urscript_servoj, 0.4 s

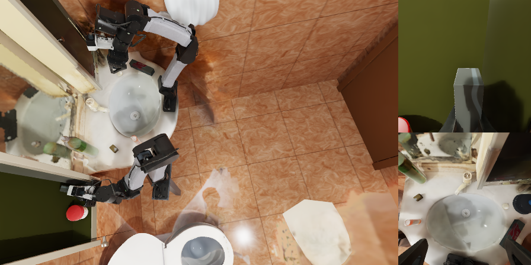R joints 12 60 98 -90 0 0, 192 -183 348, 58 14 -81, 22 -97 -1, 92. L joints 35 68 12 56 40 -3, 315 321 190, 100 -10 -2, -9 -99 5, 19. Camera -188 382 1058, 2 -35 -94, -100 -4 0
servoj([0.2149, 1.0538, 1.7050, -1.5757, -0.0042, -0.0013]) # right
rq_move(0) # right
servoj([0.6089, 1.1924, 0.2121, 0.9831, 0.7037, -0.0554]) # left
rq_move(203) # left

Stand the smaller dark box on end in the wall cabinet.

rq_move(1) # right
servoj([0.5882, 1.3308, 0.1935, 1.1619, 0.6890, -0.0495]) # left
rq_move(220) # left
